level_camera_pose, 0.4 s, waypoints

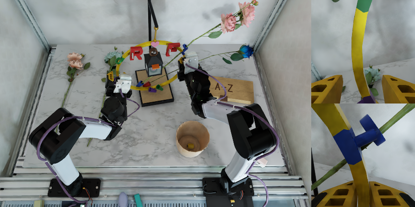R 128 726 637, -20 2 98, 97 -14 20, 10. L -147 729 556, -10 -14 99, 94 31 14, 41. Camera 950, 1 87 50, 100 -1 0
R532681409480502598597486520010 L463682389490486599594531514041

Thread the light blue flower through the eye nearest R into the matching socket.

R532681409480502598597486520000 L454687380501519598594533493042
